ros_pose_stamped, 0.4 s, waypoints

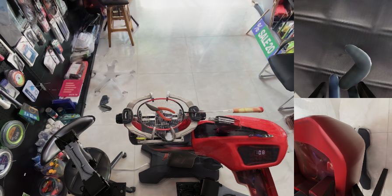R -56 -644 727, 60 -17 -78, -78 10 -62, 22. L 168 434 604, 1 36 -93, 99 -11 -3, 45. Camera -90 4 1902, 55 1 -83, -1 -100 -2
right_pose: {position: {x: -0.0556, y: -0.6438, z: 0.7267}, orientation: {x: -0.613, y: 0.719, z: -0.272, w: 0.183}}
right_gripper: {position: 0.0215}
left_pose: {position: {x: 0.1678, y: 0.4341, z: 0.6042}, orientation: {x: -0.735, y: -0.653, z: -0.125, w: 0.133}}
left_gripper: {position: 0.0448}

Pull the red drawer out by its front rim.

right_pose: {position: {x: -0.1027, y: -0.6400, z: 0.7267}, orientation: {x: -0.610, y: 0.720, z: -0.279, w: 0.177}}
right_gripper: {position: 0.0000}
left_pose: {position: {x: 0.1723, y: 0.4376, z: 0.6154}, orientation: {x: -0.734, y: -0.652, z: -0.137, w: 0.131}}
left_gripper: {position: 0.0000}
